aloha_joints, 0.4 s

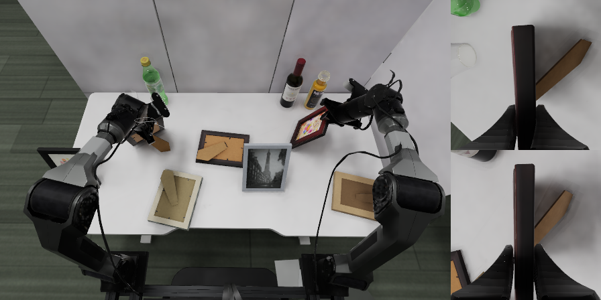R joints -9 112 -94 18 61 10, 460 -325 174, 36 25 -90, -36 -85 -39, 14. L joints -13 101 -80 20 56 35, 417 282 168, 32 23 -92, -75 -54 -39, 14. Camera 3 -5 848, 44 2 -90, 3 -100 -1
[-0.226, 1.771, -1.399, 0.346, 0.971, 0.614, 0.14, -0.160, 1.960, -1.641, 0.311, 1.067, 0.176, 0.15]

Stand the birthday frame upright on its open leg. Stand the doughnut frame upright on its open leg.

[-0.275, 1.741, -1.297, 0.487, 0.874, 0.456, 0.00, -0.156, 1.972, -1.629, 0.349, 1.052, 0.165, 0.00]
